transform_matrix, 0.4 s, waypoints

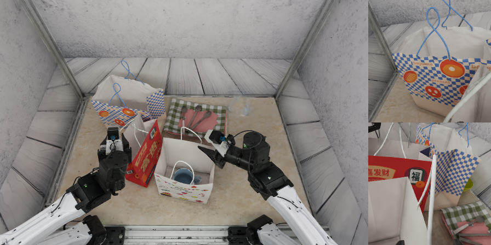R 252 -95 324, 55 79 -28, 84 -50 22, 41. L 276 215 318, 96 22 -18, 18 -96 -19, 41. Camera -102 -17 959, 57 -1 -82, 0 -100 1
right matrix: -0.031 0.837 0.546 0.252 0.356 -0.502 0.789 -0.095 0.934 0.218 -0.282 0.324; gripper: 0.041
left matrix: 0.211 0.183 0.960 0.276 -0.149 -0.965 0.217 0.215 0.966 -0.188 -0.176 0.318; gripper: 0.041

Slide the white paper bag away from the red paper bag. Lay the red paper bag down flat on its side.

right matrix: 0.009 0.824 0.566 0.269 0.385 -0.526 0.758 -0.081 0.923 0.211 -0.322 0.303; gripper: 0.000
left matrix: 0.227 0.140 0.964 0.292 -0.184 -0.966 0.184 0.209 0.956 -0.219 -0.193 0.303; gripper: 0.000
